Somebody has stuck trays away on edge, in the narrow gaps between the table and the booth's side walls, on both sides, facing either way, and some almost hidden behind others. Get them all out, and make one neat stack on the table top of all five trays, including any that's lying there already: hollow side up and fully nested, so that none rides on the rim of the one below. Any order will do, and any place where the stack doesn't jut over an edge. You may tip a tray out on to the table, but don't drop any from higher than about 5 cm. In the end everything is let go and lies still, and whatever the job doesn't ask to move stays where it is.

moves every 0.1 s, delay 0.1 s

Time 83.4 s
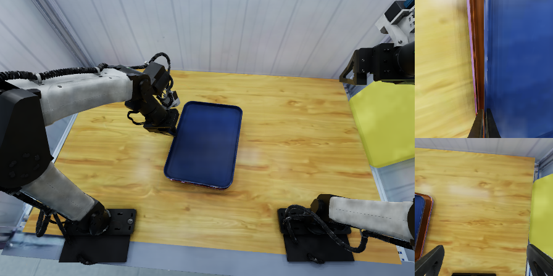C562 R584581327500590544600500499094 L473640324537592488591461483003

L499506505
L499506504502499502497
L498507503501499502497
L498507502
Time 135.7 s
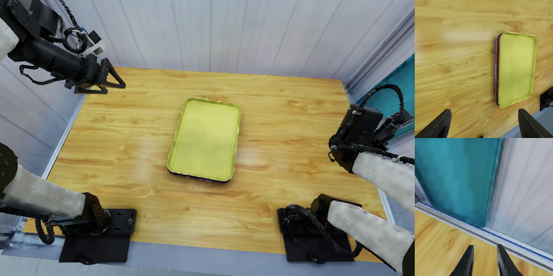C562 R626630315590537524528493404027 L436600339553583516585449483076

R528479508514505489500
R527484507512505490500
R522486507511503491500
R518486508511501492500
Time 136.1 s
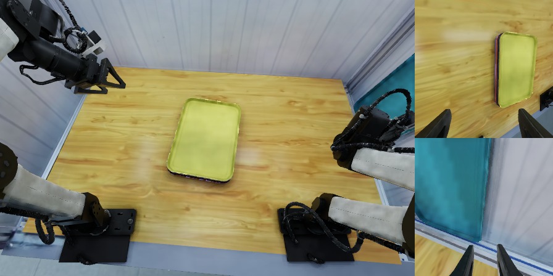C562 R633630317593530521524494403027 L436600339553583516585449483076

R516485507510501493500
R515486506510501494500
R514488506509500495500
R514490505508500496500
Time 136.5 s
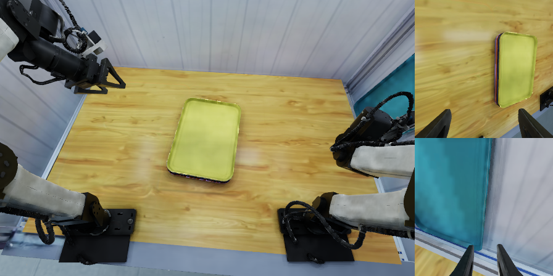C562 R637629318594526522523496403027 L436600339553583516585449483076

R513491505508500496500
R511490505507501496500
R508489504507501496500
R507487503507501496500
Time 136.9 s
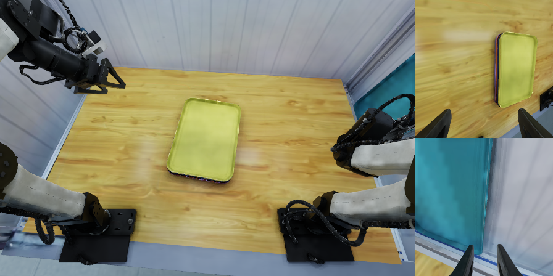C562 R638630318594525522524496403027 L436600339553583516585449483076

R507487503507501497500
R506488502507501497500
R506489502507501498500
R505490502506501498500
